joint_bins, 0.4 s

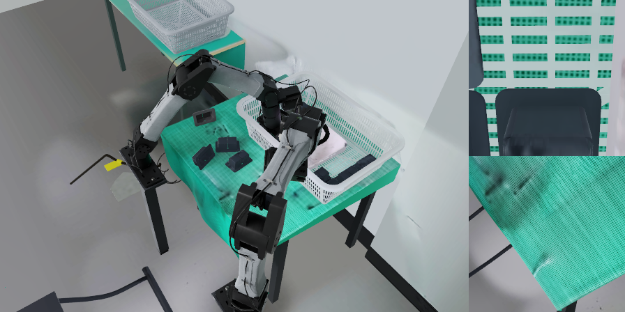R joints 31 92 92 -81 -19 -20, 238 -101 228, -4 37 -93, 80 -55 -25, 63. L joints -21 127 97 -50 -5 -24, 439 156 35, 20 2 -98, 5 -100 -1, 46. Camera -263 -656 1124, 37 56 -74, 84 -55 0

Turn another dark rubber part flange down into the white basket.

129 127 127 129 128 129 177 128 106 125 129 129 128 127
